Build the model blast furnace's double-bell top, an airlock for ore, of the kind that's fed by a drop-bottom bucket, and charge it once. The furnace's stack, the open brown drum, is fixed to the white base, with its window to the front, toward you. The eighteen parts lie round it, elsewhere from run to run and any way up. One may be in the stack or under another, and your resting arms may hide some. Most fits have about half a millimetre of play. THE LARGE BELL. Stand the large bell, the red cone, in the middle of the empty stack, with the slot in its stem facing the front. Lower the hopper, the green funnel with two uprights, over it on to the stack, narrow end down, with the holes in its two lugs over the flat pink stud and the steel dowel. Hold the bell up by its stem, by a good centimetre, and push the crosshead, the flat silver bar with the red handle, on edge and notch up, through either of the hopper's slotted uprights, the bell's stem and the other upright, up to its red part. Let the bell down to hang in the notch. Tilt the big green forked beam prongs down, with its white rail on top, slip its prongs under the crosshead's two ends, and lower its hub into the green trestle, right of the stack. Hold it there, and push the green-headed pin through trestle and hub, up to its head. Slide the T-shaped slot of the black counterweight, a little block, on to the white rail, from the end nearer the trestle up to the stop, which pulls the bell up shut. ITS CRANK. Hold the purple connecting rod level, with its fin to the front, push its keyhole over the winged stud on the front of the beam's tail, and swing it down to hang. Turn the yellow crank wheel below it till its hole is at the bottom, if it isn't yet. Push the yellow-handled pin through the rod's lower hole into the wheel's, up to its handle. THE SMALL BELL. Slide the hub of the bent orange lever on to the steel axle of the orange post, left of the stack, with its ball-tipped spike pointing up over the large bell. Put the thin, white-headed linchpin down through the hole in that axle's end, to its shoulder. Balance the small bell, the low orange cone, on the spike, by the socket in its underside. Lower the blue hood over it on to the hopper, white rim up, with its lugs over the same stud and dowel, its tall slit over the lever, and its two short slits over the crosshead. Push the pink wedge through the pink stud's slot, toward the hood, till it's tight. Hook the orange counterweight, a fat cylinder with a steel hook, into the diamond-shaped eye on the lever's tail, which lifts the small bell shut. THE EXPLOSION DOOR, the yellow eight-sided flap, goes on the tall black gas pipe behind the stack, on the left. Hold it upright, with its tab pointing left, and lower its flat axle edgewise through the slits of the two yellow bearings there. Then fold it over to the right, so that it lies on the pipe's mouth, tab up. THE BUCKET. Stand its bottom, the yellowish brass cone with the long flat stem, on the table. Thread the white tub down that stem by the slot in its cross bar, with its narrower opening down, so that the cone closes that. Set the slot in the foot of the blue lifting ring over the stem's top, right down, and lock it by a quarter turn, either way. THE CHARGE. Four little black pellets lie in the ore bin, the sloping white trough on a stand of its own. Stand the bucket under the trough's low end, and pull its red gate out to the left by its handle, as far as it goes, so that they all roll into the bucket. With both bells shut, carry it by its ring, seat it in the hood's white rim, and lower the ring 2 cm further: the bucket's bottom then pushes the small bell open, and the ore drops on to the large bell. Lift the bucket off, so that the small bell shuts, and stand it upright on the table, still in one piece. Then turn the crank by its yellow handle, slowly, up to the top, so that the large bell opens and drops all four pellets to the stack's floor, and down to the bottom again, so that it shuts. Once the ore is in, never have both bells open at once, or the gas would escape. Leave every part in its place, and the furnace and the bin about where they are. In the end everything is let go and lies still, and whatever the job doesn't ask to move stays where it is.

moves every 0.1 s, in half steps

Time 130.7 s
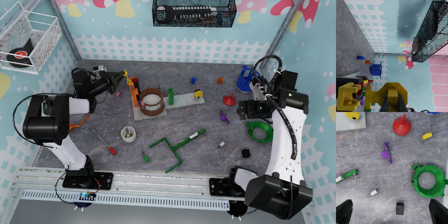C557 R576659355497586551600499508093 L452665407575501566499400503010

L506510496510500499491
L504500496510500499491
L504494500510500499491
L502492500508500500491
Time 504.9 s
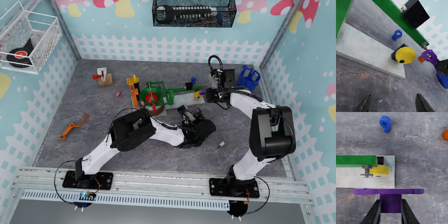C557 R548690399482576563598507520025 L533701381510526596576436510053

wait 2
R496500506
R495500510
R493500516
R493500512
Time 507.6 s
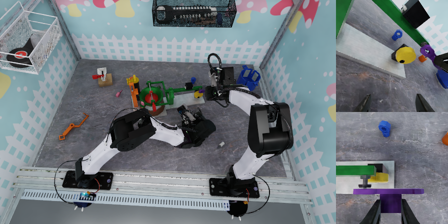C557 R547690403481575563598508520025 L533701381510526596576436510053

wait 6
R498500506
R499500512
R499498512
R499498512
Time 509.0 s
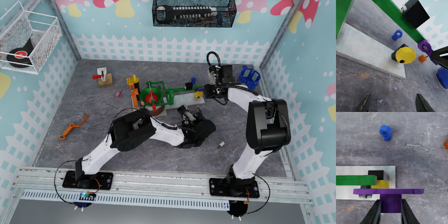C557 R546690405481575563598508520025 L533701381510526596576436510053

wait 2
R500502500497500512490
R500506498493502524490
R498510494490506537490
R495512488488508543490
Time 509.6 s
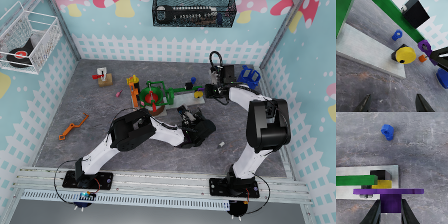C557 R546690405475575561597518518025 L533701381510526596576436510053

R495512484487508547490
R493514482487508549490
R493516484487504549490
R491518486489502549490
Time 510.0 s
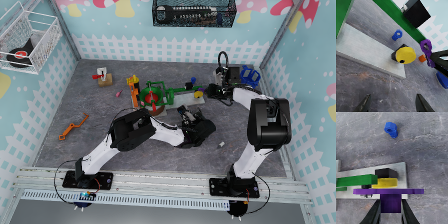C557 R546690405461571558591540512025 L533701381510526596576436510053

R489518489489498551490
R489516489489498551490
R489512489491498553490
R489512489491498551490
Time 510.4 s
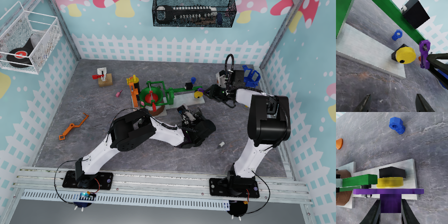C557 R545691405446563555579560509025 L533701381510526596576436510053

R489510489491498547490
R489508489490498543490
R489508489492498541490
R489508489492498541490
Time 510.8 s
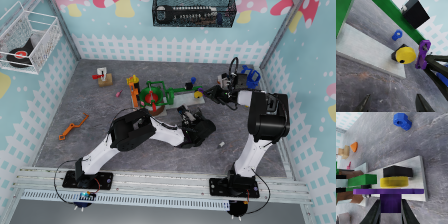C557 R545692405434554553566575506025 L533701381510526596576436510053

R489508489492498541490
R489506489492498539490
R489506489492498537490
R491504488492500537490
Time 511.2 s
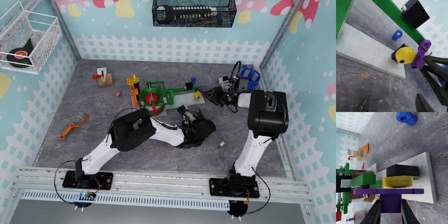C557 R545692405426543551552586503025 L533701381510526596576436510053

R491504488494500534490
R493504488494500532490
R493502490496498528490
R495502490495498526490
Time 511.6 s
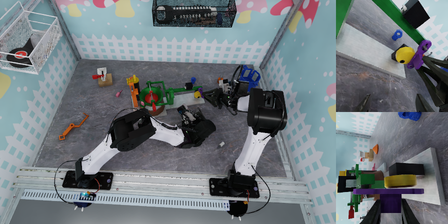C557 R544692404420533550538592500025 L533701381510526596576436510053

R495502490495498524490
R495502490497500524490
R495502490497500522490
R495502490497500522490
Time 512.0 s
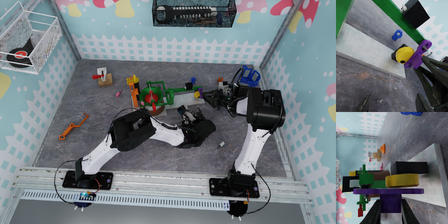C557 R544692404417525550527596497025 L533701381510526596576436510053

R495502490497500522490
R495500490497500522490
R495500490497500522490
R495500490497500520490
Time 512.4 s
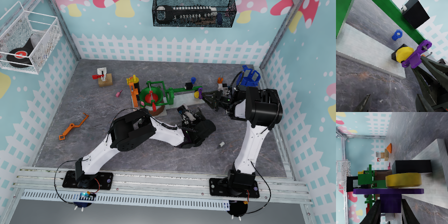C557 R543692404414517549516599495025 L533701381510526596576436510053

R496500492497500520490
R496500492497500520490
R498498492499502514490
R500498492500502508490
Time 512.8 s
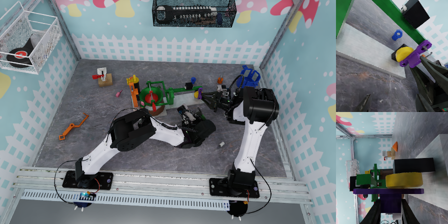C557 R543692404413509548507600493025 L533701381510526596576436510053

R500498492
R500502492
R500502492
R500504492
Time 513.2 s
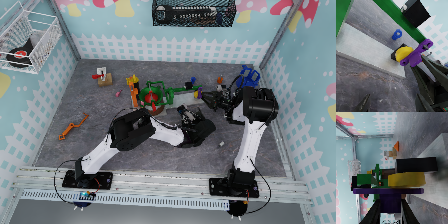C557 R543692404413508548505600492025 L533701381510526596576436510053

R500504492
R500504492
R500504492
R500506492
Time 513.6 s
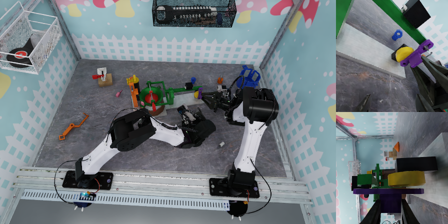C557 R543692404413508549505600493025 L533701381510526596576436510053

R500504494
hold
hold
hold
R500502498500500500528
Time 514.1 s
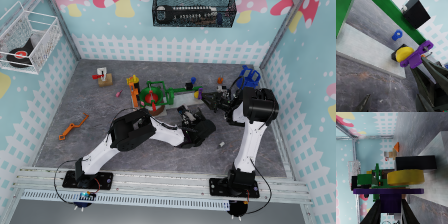C557 R543692404413508549505600493026 L533701381510526596576436510053

R500502498500500500528
R500502498500500500524
R500504498
R502506498
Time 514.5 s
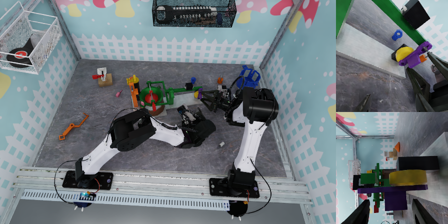C557 R543691403413508549506600495052 L533701381510526596576436510053

R502506498
R502506498
R502506498
R502506498
R502506498
R502506498
R502506500
R502506500
R502504500
R502504500
R502504500
R502504500
R502504500
R500504500
hold
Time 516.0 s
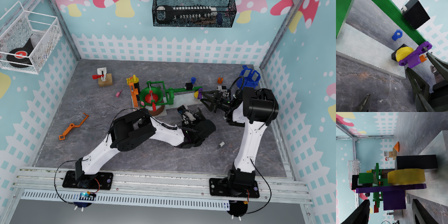C557 R543692403413508549506600494052 L533701381510526596576436510053

hold
hold
R518500491 L484476507496502506500
R533498484 L471450514493506510500
R543494476 L457428518489508513500
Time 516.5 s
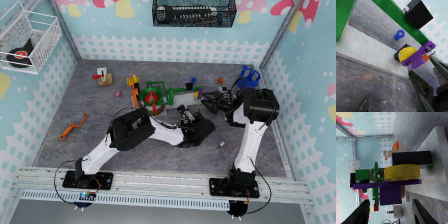C557 R545693402413509549505599491052 L531701381509529595579439511053

R553488477502502496500 L447402521489510513500
R551480475504502492500 L447394517489512511500
R547470477505502488500 L446410509487514515500
R539470482505504482500 L442428501485516519500
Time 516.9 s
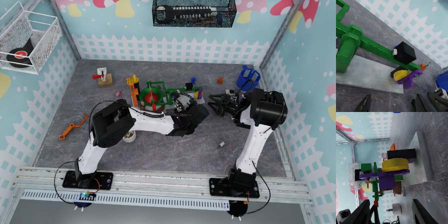C557 R553693399415512552508599489052 L523684385510533594581443511053

R533480486501508476500 L438440498483516521500
R527492488495512474500 L434442496483516519500
R528496494492516470500 L429440490483516517500
R532498498492518468500 L425442486483516517500
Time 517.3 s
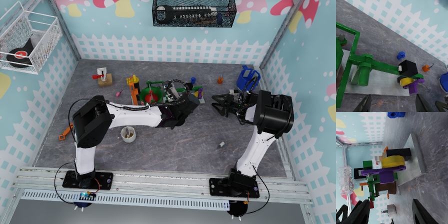C557 R556692397420523555518597485052 L513674386512540591586450511053

R534494502494520466500 L423446482483516517500
R536492506494520466494 L421454476483516517500
R539488508496522464494 L418462471483518517500
R539486508496522464500 L418466469483518517500
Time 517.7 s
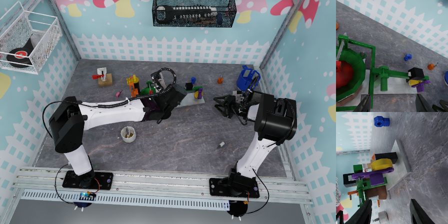C557 R559694396429538560530592476047 L500666384513547588589456510053

R541484510496522464500 L418468465483518515500
R541484508496520464500 L418472461483516513500
R539484508494520466500 L415478457483516513500
R537480510496520464500 L415484455483516513500
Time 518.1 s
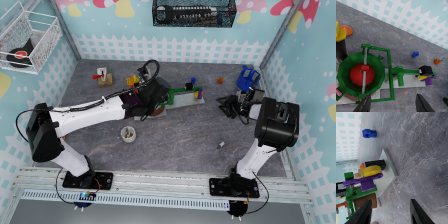C557 R564696396442551563541585468046 L487659380515553584592461507053

R539478510496520464500 L413488453483518515500
R537476512498520464500 L415492451483518515500
R535474512498520464495 L412502463481516517500
R535474510496520464495 L411510477479516521500
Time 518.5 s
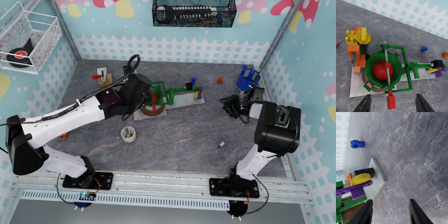C557 R567697396457563565549577459043 L473655375515559579594468506053

R537472510498520464500 L411518487479516525500
R539470512498520464500 L413522491478518527500
R539472512498520464500 L415524493478520527500
R539470512498520464500 L416522495479520525500
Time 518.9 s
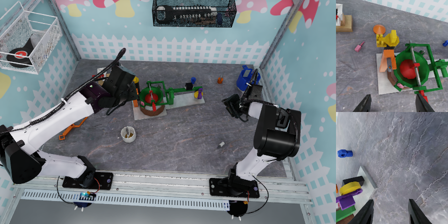C557 R571698396472572564556566450042 L457658377508568573598481507053

R539468510498520464500 L419516491479522521500
R541466510498522464500 L421512484479524519500
R541464510498522464500 L423510480479524517500
R541464510498522464494 L426506474481526515500
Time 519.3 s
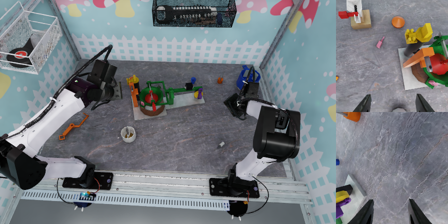C557 R574699396488578561562554443041 L441661378502577564600494504053

R543464510498524462494 L428500468483526511500
R543462510498524466500 L438494467486526509500
R545460509498526462500 L440490461486528505500
R548460507498530460500 L443488457488530503500
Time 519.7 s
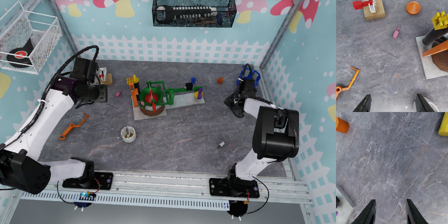C557 R579699396506582557565540435037 L427662374500584555600500499053

R540464506498526466500 L462486464492526500500
R546468503496528464500 L468482460494526498500
R552472503494530460500 L470480460496528496500
R554474503491534456500 L463480456498524496500
